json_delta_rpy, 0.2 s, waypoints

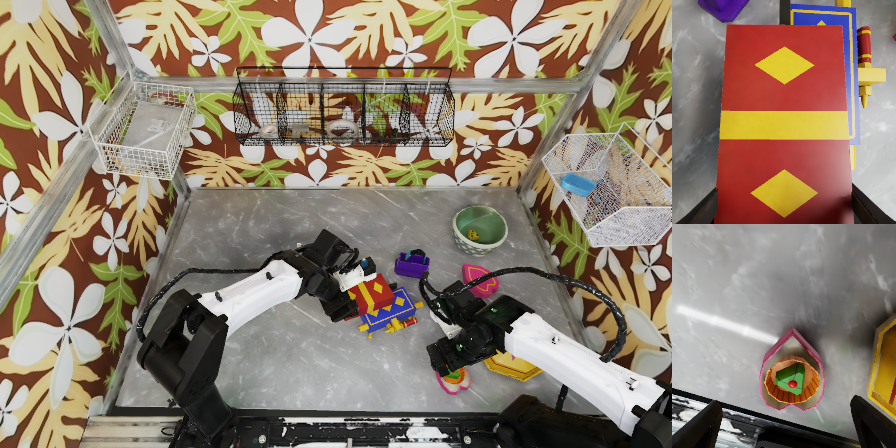R 148 -200 75, 5 5 -100, 36 -93 -3, 89. L 277 33 101, 13 -48 -87, -92 -38 7, 73. Camera -117 59 888, 63 0 -78, 0 -100 0

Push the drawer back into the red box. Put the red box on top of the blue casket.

{"right": {"position": {"x": -18.7, "y": -16.5, "z": -7.7}, "rotation": {"roll": -3.6, "pitch": 4.0, "yaw": -0.6}, "grip": 0.98}, "left": {"position": {"x": 15.8, "y": -8.4, "z": 18.0}, "rotation": {"roll": -2.4, "pitch": -3.9, "yaw": 0.6}, "grip": 0.67}}
